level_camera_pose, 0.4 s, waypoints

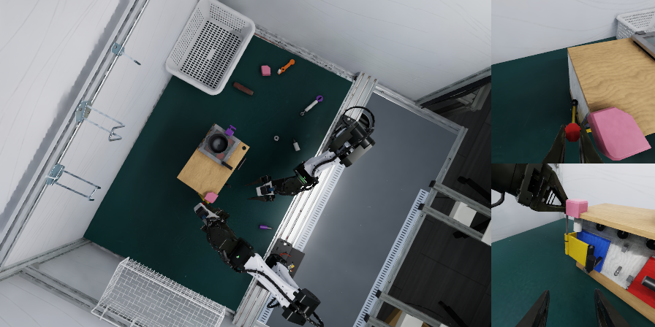R 18 1240 -56, -97 18 -19, -19 0 98, 49. L -151 1183 -106, -56 51 65, 76 1 65, 15. Camera 1378, 0 100 4, 100 0 0
R505810236403518481481500598049 L462796224444551565576501565015

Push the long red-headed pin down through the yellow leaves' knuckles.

L462799224443550566576501565000
